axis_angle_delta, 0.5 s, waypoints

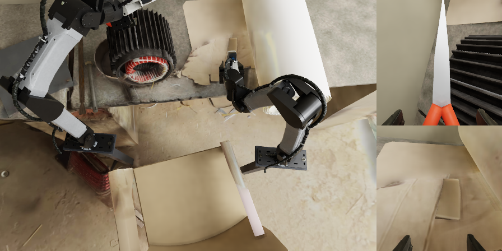R 382 -163 68, 95 6 -31, 10 -99 12, 56. L 385 210 345, 73 -17 -66, -67 -38 -64, 72. Camera -159 -24 947, 27 2 -96, 8 -100 0

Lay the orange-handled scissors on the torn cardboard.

right position: -3.5 -0.9 8.7; rotation: -0.37 -0.64 0.68 17.3; gripper: 6.3
left position: 0.9 -7.5 1.0; rotation: 0.30 -0.16 -0.94 19.3; gripper: 3.1
